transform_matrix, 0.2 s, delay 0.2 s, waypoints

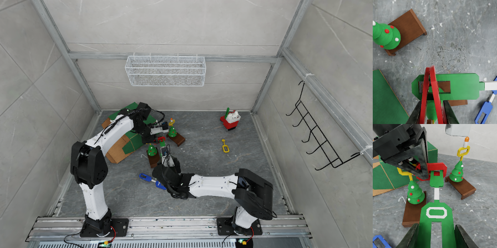R 266 37 155, 89 25 -39, 27 -96 1, 43. L 380 100 144, 9 -40 -91, -97 -23 0, 25. Camera -124 -42 876, 65 -2 -76, -1 -100 2
right matrix: 0.373 0.273 0.887 0.266 0.111 -0.962 0.249 0.037 0.921 0.006 -0.390 0.155; gripper: 0.043
left matrix: 0.211 -0.973 0.094 0.380 -0.889 -0.231 -0.396 0.100 0.407 0.001 -0.913 0.144; gripper: 0.025

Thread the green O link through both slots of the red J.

right matrix: 0.374 0.279 0.884 0.299 0.115 -0.960 0.254 0.049 0.920 0.007 -0.392 0.156; gripper: 0.000
left matrix: 0.213 -0.973 0.094 0.380 -0.890 -0.232 -0.391 0.100 0.402 0.000 -0.915 0.145; gripper: 0.013
